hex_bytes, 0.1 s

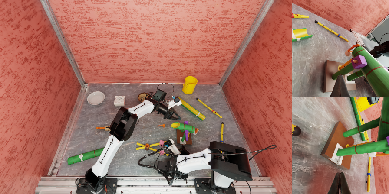R 222 837 303, 34 46 82, 61 -77 19, 0. L 211 779 466, 87 30 -39, -18 -54 -82, 0. Camera 883, 1 77 63, 100 -1 0

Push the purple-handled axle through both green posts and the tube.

7FF7EF8127FC7FC7FAFFF800800800800800800FFF
